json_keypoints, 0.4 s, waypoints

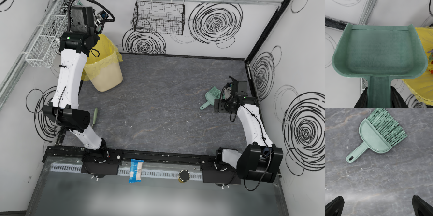R 265 -317 140, 42 0 -91, -1 -100 0, 92. L 436 363 449, 77 50 -39, -11 -50 -86, 26. Camera -198 -13 945, 48 2 -88, 6 -100 1
{"right": {"points": [214.1, -316.7, 249.0, 265.1, -261.3, 140.2, 264.5, -373.0, 140.4]}, "left": {"points": [343.3, 303.1, 496.3, 433.3, 351.7, 429.5, 438.5, 374.7, 469.1]}}

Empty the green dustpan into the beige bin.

{"right": {"points": [214.1, -316.7, 249.1, 265.2, -260.9, 140.3, 264.6, -373.4, 140.4]}, "left": {"points": [316.8, 182.6, 428.0, 415.5, 221.7, 371.2, 414.2, 237.5, 383.4]}}
